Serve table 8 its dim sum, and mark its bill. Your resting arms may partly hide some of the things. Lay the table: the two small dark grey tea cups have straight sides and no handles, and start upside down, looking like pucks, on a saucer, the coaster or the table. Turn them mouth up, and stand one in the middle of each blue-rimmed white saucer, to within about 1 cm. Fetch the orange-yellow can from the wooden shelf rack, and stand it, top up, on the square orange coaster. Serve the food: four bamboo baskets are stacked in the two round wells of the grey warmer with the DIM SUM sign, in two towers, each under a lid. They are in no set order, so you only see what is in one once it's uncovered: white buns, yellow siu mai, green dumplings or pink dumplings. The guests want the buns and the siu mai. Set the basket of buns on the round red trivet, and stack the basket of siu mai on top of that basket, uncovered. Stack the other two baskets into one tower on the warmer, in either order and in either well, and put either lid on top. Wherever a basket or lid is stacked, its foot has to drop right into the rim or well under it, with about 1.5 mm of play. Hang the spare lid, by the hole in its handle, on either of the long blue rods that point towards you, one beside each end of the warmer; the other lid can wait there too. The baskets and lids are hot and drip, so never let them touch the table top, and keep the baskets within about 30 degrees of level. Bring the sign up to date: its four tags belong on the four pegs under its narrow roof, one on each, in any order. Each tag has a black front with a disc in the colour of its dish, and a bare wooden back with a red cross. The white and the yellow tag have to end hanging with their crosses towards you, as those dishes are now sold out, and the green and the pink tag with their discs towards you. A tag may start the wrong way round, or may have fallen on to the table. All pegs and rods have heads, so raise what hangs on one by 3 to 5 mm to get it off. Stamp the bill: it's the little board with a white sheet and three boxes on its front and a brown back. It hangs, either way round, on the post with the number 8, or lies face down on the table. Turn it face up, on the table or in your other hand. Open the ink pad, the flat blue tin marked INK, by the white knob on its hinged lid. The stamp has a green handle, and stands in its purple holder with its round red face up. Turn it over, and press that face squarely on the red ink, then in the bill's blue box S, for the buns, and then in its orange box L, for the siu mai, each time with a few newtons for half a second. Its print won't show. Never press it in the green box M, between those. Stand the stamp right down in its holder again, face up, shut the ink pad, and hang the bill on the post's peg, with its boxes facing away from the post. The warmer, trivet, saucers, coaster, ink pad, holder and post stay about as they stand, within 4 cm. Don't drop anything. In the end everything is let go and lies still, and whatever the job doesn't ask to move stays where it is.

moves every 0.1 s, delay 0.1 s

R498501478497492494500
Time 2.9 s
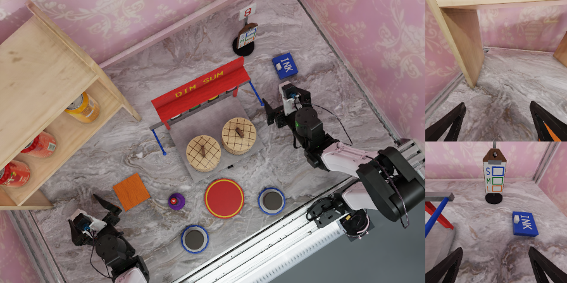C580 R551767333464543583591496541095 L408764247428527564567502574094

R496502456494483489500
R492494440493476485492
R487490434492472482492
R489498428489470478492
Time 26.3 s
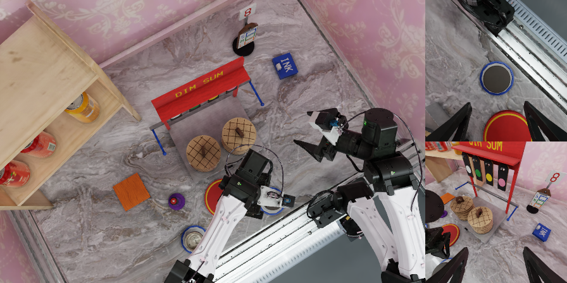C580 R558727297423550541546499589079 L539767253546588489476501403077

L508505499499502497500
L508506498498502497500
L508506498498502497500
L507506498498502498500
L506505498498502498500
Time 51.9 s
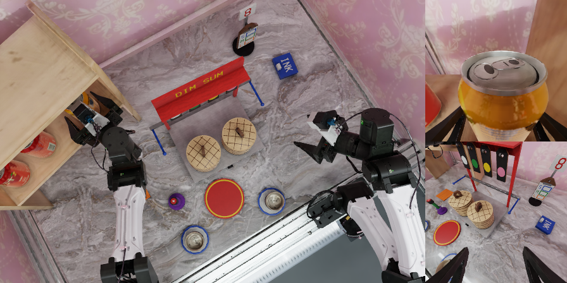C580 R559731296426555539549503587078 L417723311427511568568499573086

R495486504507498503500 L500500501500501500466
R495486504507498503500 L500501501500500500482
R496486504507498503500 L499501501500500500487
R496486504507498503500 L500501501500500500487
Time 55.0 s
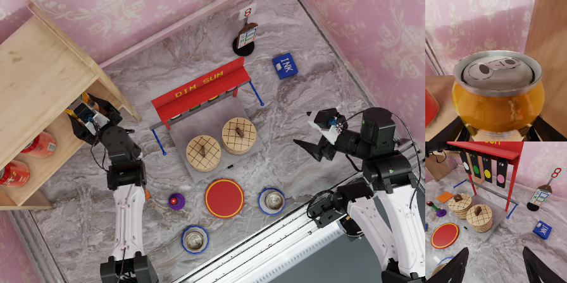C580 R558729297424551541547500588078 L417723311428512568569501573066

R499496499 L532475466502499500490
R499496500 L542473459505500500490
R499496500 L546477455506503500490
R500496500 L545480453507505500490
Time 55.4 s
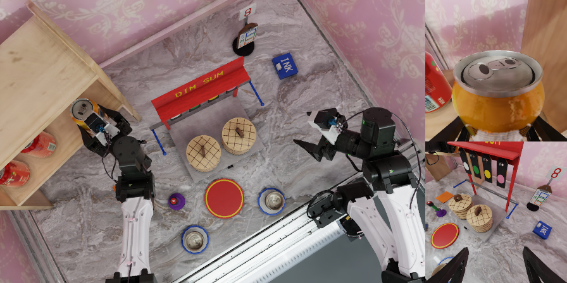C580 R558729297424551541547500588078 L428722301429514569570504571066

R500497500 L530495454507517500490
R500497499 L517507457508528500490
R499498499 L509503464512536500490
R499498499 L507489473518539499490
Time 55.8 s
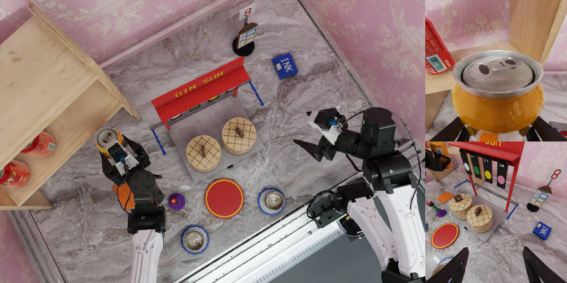C580 R558728297424551541547500588078 L434741283444528578583510556066

R499498499 L515478484522542499490
R500498500 L522475490524545500490
L526473490524547501490
L526473488524547502490
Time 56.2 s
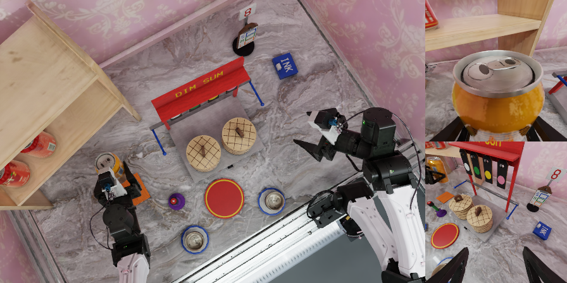C580 R558728297424551541547500588078 L432755271479530593597497523066

L527478486523548504490
L528484483522549505490
L527488480521551506490
L525492477520553506490
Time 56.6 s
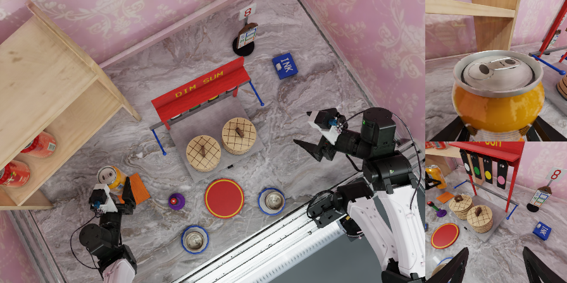C580 R558728297424551541547499588078 L434764264515524596598487487066

L524493482520544508490
L521494489519535509490
L520491493516524509490
L516488496514517508490
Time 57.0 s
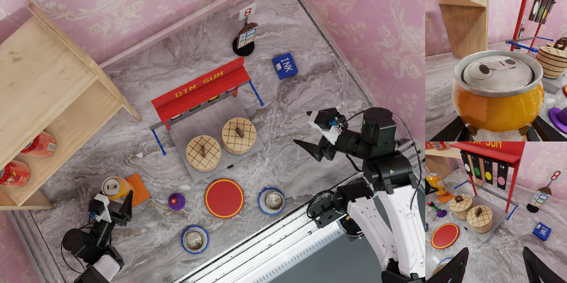C580 R558728297424551541547499588078 L437770261539517591592487463066

L510484499513512508490
L506486501512509508490
L505486501510508506490
L504484501509507506490
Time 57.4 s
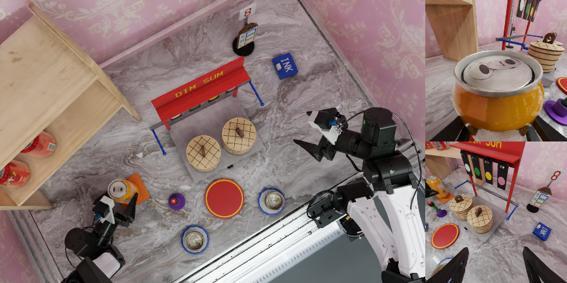C580 R558728297424551541547499588078 L438771260542514590591491459066

L504481501509507505490
L504481501508507505490
L504481501508507505490
L504482501507507504490
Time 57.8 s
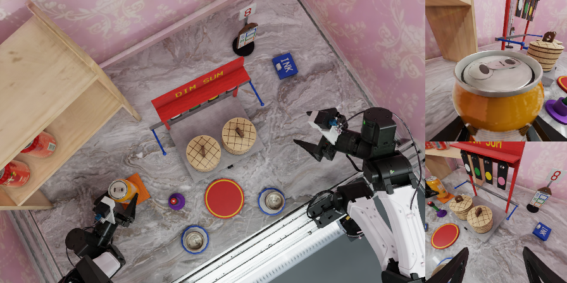C580 R558728297424551541547499588078 L438771260542514590591493458066

L504483501507507504490
L504483501507506503490
L504483500507506503490
L504483500506506503490
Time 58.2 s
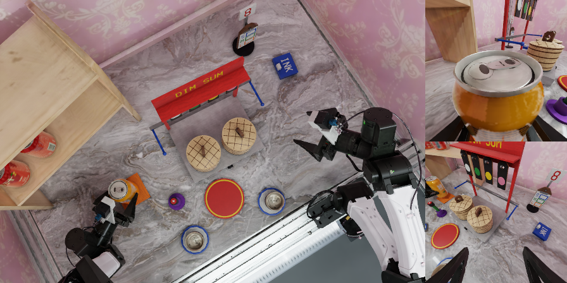C580 R558728297424551541547499588078 L438770260542513590591495458066

L505484500506506502490
L505484500506506502490
L505484500506506502490
L504484500506506502490
L504484500506506502490
L505484500506506502490
L505484500506506502490
L505484500506506502490
L505484500506506502490
L505484500506506502490
L504486500505506502490
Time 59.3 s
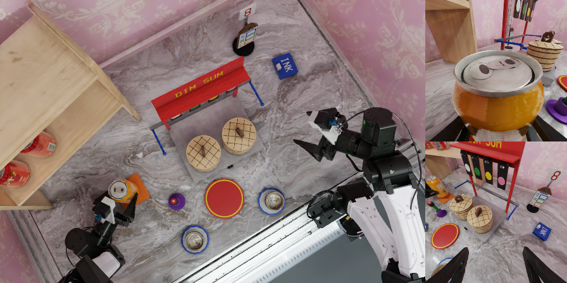C580 R558728297424551541547499588078 L439770260544512589590496456066

L502488500504504502490
L501491500503502502490
L500493500502501502490
L500493500
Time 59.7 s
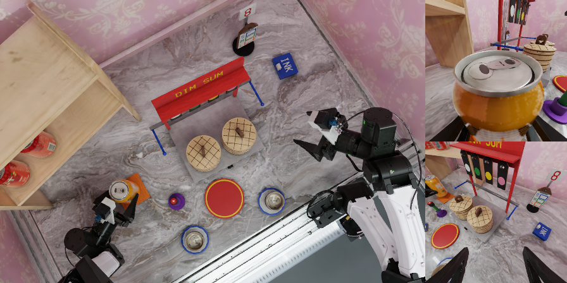C580 R558728297424551541547499588078 L439768260547510588588497453066

L499494500
L499495501
L499496501
L499496501
L499496501
L499496501
L499496501
L499496501
L499496501
L499496500
L500497500
L500497500
L500497500
L500497500
L500497500
L500497500
L500497500
L500497500
L500497500
L500497500
hold
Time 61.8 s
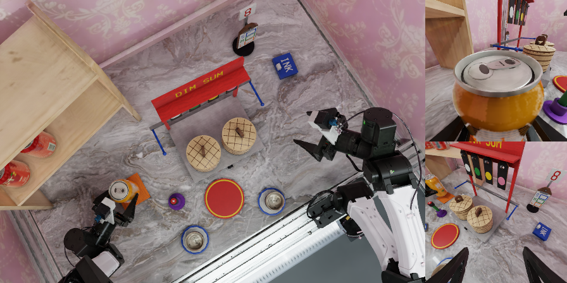C580 R558728297424551541547499588078 L439767260547510588588499453066

hold
hold
hold
R478500498500494496496 L501511501499500501490
R457500495500488492500 L502521503497500502490
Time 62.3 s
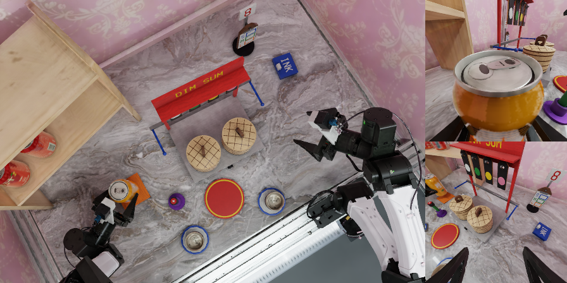C580 R557728297424551540545499589078 L439767260547510588588500453066

R435504493499481486489 L501523503498500503490
R428508497499482483491 L499525503498499502490
R428514498500483480487 L500524500
R429517496501482479491 L499521499
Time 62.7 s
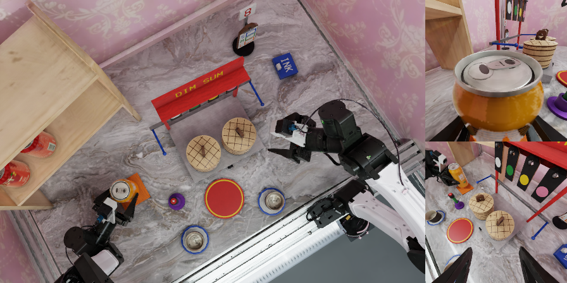C580 R532731290426566511514500599064 L439771261547511587588503452066

R430517494501481479488 L499516500
R431514491501479480492 L499513500
R448520492501484485493 L499511500498499499524
R465529492501490488500 L499511500498499498524
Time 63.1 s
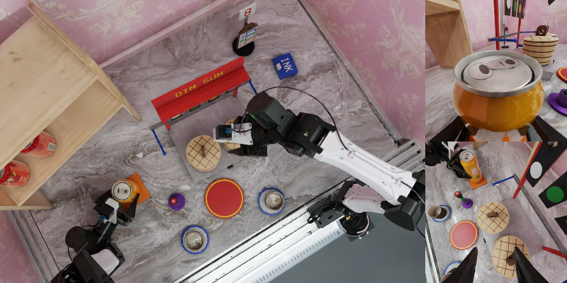C580 R506734288437578494491500600052 L439772261547511587588505452071

R488529494500496491500 L499512500497498497517
R493521498501499495500 L501515498495498495500
R494514501502500497500 L497516481493498493500
R493513502 L493516465491498491500
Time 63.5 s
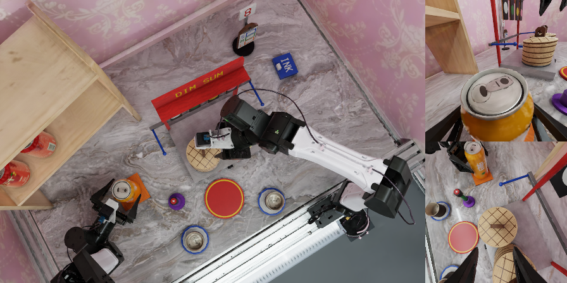C580 R503740286443582491487502599050 L438770260548509587587511451089

R494513502 L487512461491497491500
R496511502 L486507466493498493500
R498509502 L495509472492500492500
R498509502 L500511474491500490500
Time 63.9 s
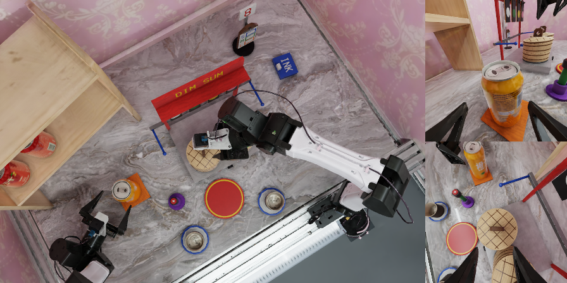C580 R502741286443582491487501599050 L430767252545510589588515454089

R499509502 L503507471487496489500
R499509502 L504501468484493488500
R499509501 L505483463480487489495
R499509501 L504471459477483489495
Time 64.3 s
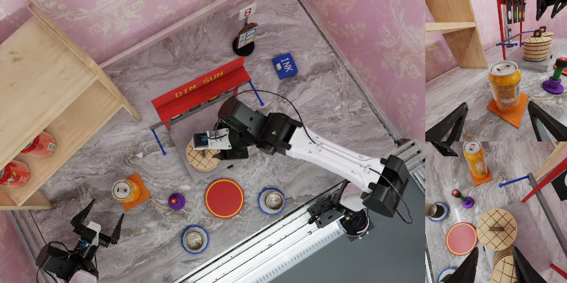C580 R502741286443582492487501599050 L426761245539514591590515459087

R499509502 L518466460473480487494
R499509501 L530469463470478482500
R499509502 L545471474470477480500
R499509501 L551472483471476479500
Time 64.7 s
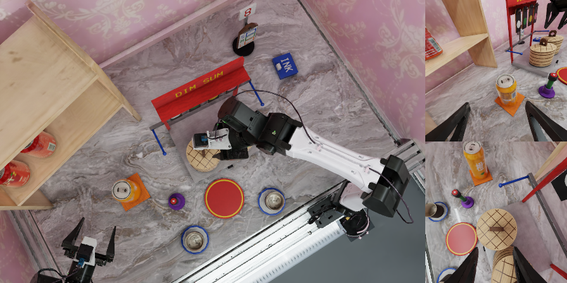C580 R501741286443582492487501599050 L434735235516529594595520477081

R499509501 L546484490474478479500
R499509501 L532494492476478479500
R499509502 L512509492478479479500
R499509502 L502520492480482480500
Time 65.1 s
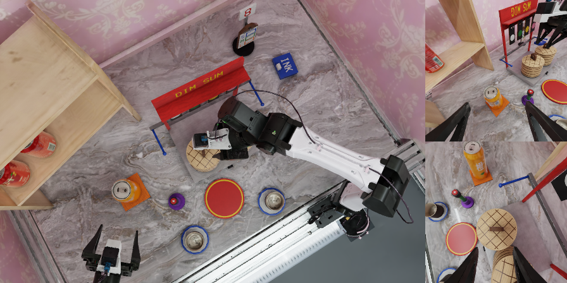C580 R501741286443582492487501599050 L447723234509536593598515485081

R500509501 L498521492483484484500
R500508501 L500517494485488488500
R500508501 L499515495488491491500
R500508500 L497515495490492492500
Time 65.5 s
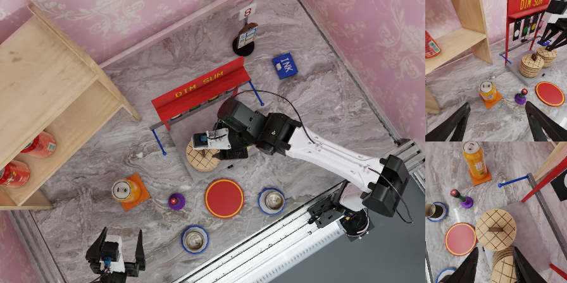C580 R501741287443582492487500599050 L448724233505543590599506492081

R500508500 L495517495490493493500
R500508500 L496517496491494493500
R500508501 L496518497491495493500
R500508501 L497517497492495493500
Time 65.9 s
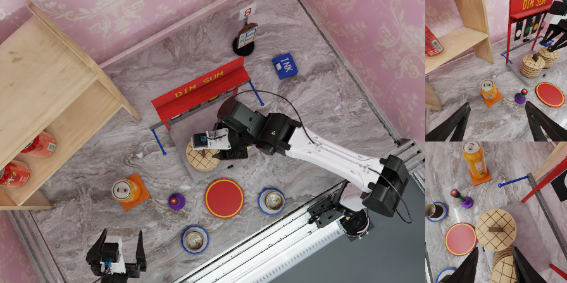C580 R501741287443582492487500599050 L448724233502544590600506494081

R501508501 L497517497492496493500
R501507500 L497517497492496494500
R501506500 L497517497492496494500
R501506500 L497517497492496494500
R501507500 L497517497492496494500
R501507500 L497517497492496494500
R501507500 L497517497492496494500
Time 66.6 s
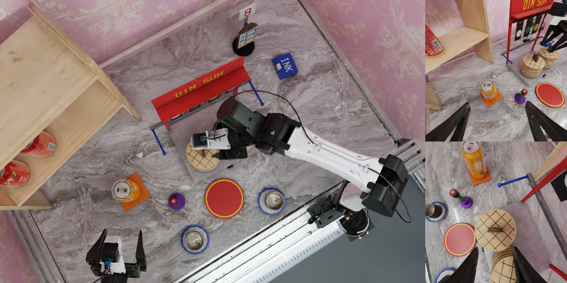C580 R501742287443582493487500599050 L448724233502544590600505495081

R501507500 L497515498492497494500
R501507500 L498512499494498495500
R501506500 L499507499497499497500
R501504499 L500502499
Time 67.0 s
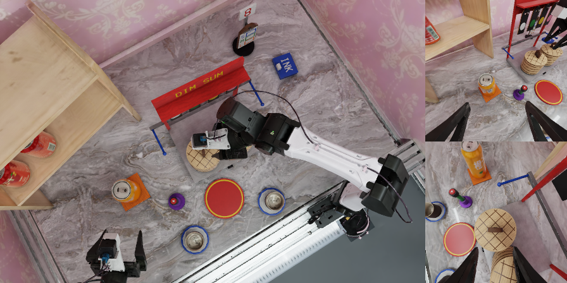C580 R501743287444582492487500599050 L447728232502549587600500497081

hold
hold
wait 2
R494510499
R487519498
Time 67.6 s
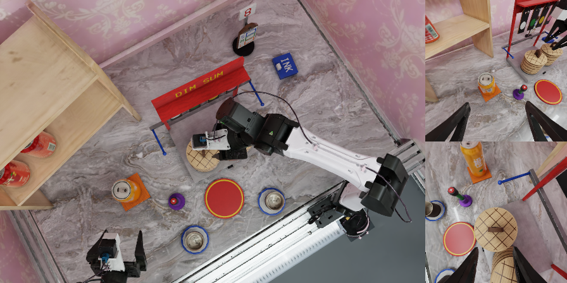C580 R501744287444583493487500599050 L447728232502550587600500497081

R484523498
R483522499
R486514501
R488508502500502503500
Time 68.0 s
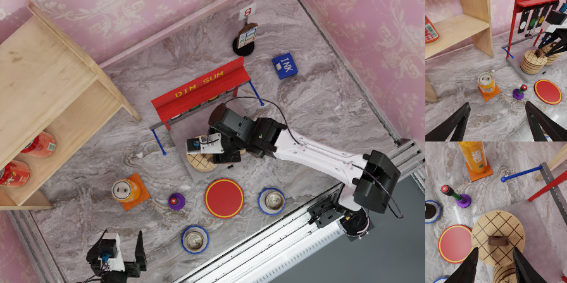C580 R497752285446584491486501599050 L447728232502550587600500497081

R490506502500501503500
R491506501
R493504501
R496502500
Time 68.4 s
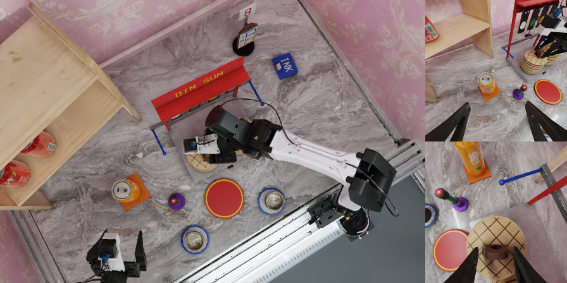C580 R494754285444582492487500599050 L447728232502550587600500497081

R498499500500501501466
R499498500500501500466
R499498500500501500482
R499498500500500500487
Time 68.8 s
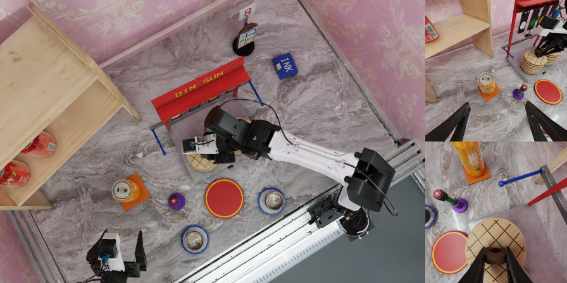C580 R494754286444582492487500599030 L447728232502550587600500497081

R499480500500501501487
R499461500501501502487
R495441501500514502490
R491427502500526503490
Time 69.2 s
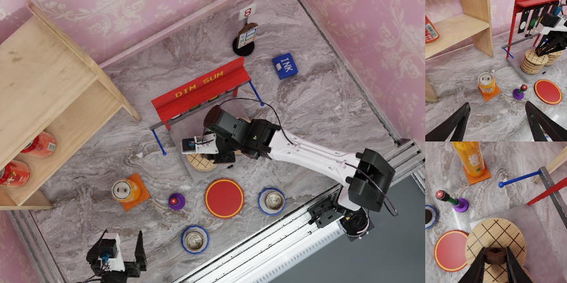C580 R492746286443582496492500600030 L447728232502550587600500497081

R521443511499536501490
R555463522498541499490
R581478531498543497490
R587483538498543497490
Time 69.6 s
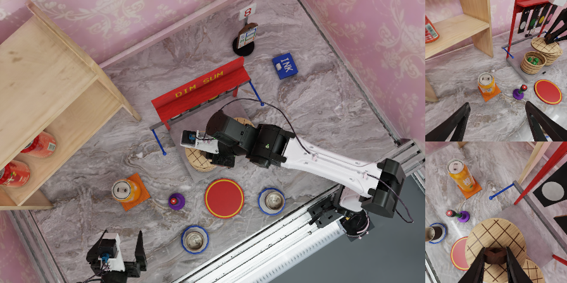C580 R502736288445583512522501598030 L447728232502550587600500497081

R582483537500540499490
R580486534500537500490
R580491530500531500490
R580494527500526500490
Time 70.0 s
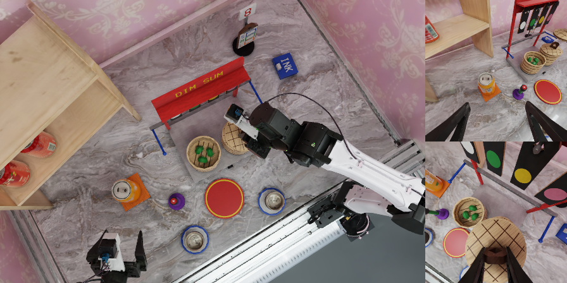C580 R531733300455583532560501580030 L447728232502550587600500497081

R578499526500522500490
R576503525501519500490
R561504520501513500490
R547502515502507500490
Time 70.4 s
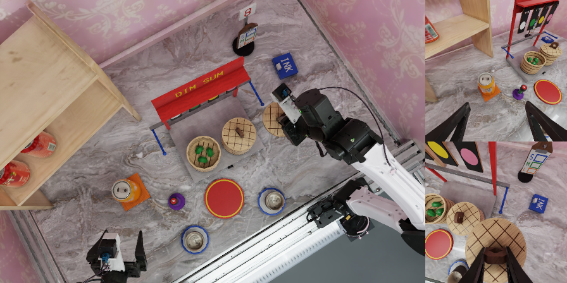C580 R553734308465584542577501563030 L447728232502550587600500497081

R526498508502501501490
R515496503502499501490
R510495501
R510495501
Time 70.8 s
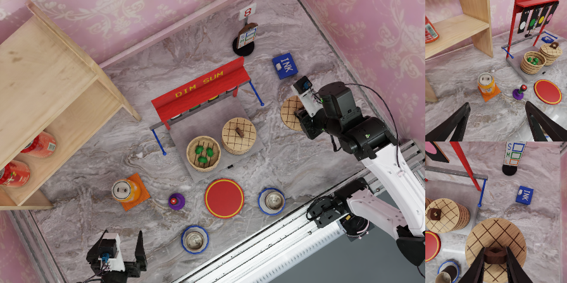C580 R560736311467584543579500561030 L447728232502550587600500497081

R508495500
R504495499
R501494497
R501494498
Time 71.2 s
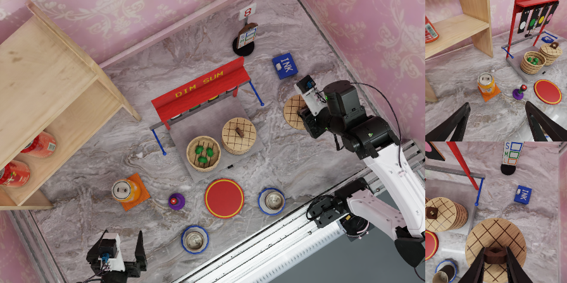C580 R562736311467584543579500561030 L447728232502550587600500497081

R502494498
R502494498
R502494498
R502493498
R502493498
R502494498
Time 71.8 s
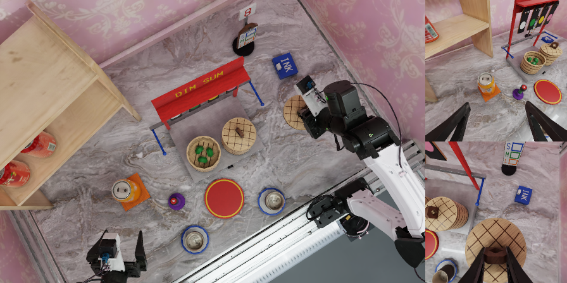C580 R562736311466584543579500562030 L447728232502550587600500497081

R502496499
R502496499
R501496499
R500497499
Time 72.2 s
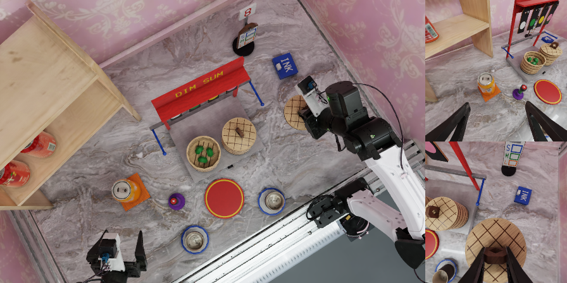C580 R562735311466583544579500562030 L447728232502550587600500497081

R500497500
R500497500
R500497500
R500497500
R500497500
R500497500
R501497500
R501497500
R500498500
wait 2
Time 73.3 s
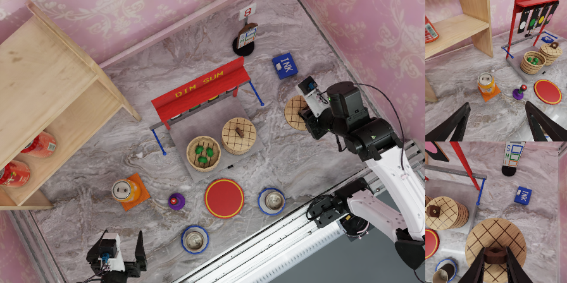C580 R562735311465583544578500562030 L447728232502550587600500497081

L513500516497505502495
L527501532495511504495
L541503548493516506493
L540501555492515507495
L538498560493514509493
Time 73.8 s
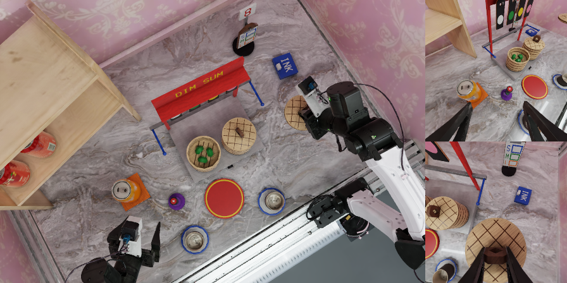C580 R562735311465583544578500562030 L464732243523558578596498473073

L538495562495513510495
L540498561494515511492
L543499558494517511495
L546499558494519510493
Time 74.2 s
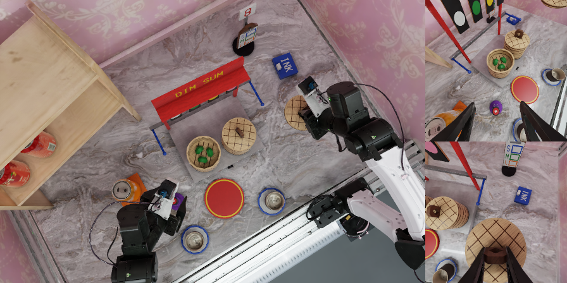C580 R562735311465583544578500562030 L483734264536569562587500450062

L550502556493521509495
L551505554492522508492
L552507553491523509495
L548508547491522508494
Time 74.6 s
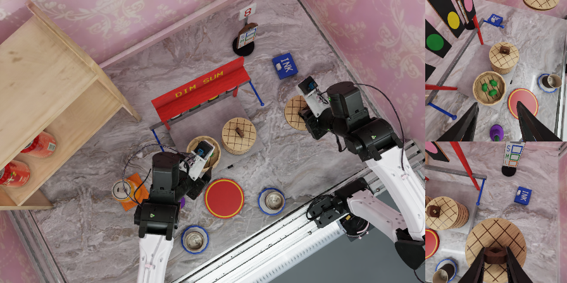C580 R562735311465583544578500562030 L499735281543575549575500434054

L546508541491521508500
L535515526492516506500
L527521515494511505500
L515524501494506504500
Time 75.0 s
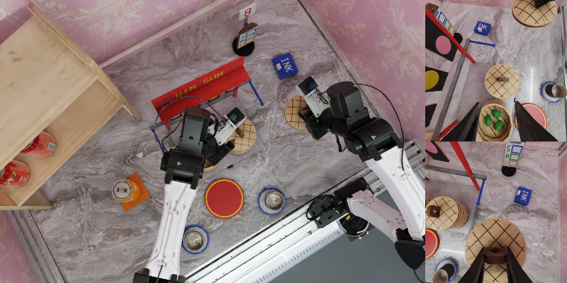C580 R562735311465583544578500562030 L512737295547580538563500422051

L510519501496504503500
L507513504499502502500
L506512506
L506510505
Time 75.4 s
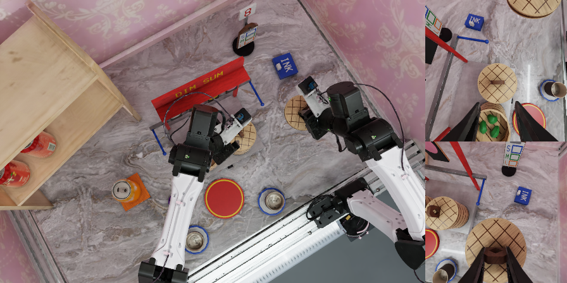C580 R562735311465583544578500562030 L514741294547581534561498421051

L505510505
L503511504
L502511504
L502511504
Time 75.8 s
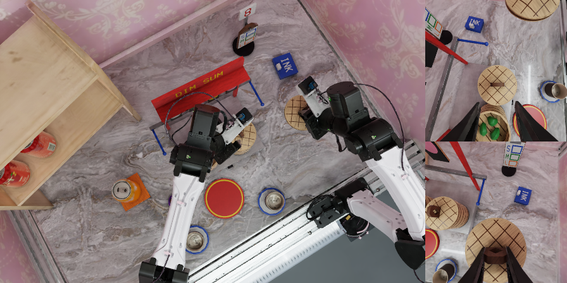C580 R562735311465583544578500562030 L515741295547581535561499420051

L502511503
L502511503
L502511503
L502511503
L502511503
L502511503
L502511503
L501510503
L501507503
L501506503
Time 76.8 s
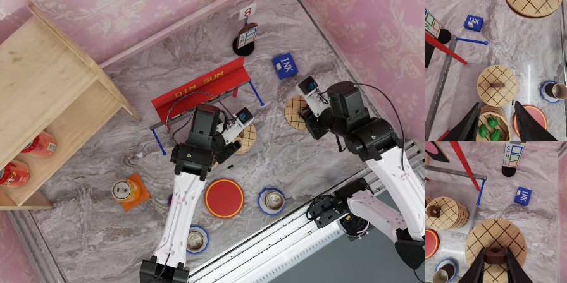C580 R562735311465583544578500562030 L515742295547581534560499420051

L501506502
L501506502
L501506503
L501506503
L501506502
L501506502
L501506502
L501506502
L501506502
L500506502
L499505502
L499502502
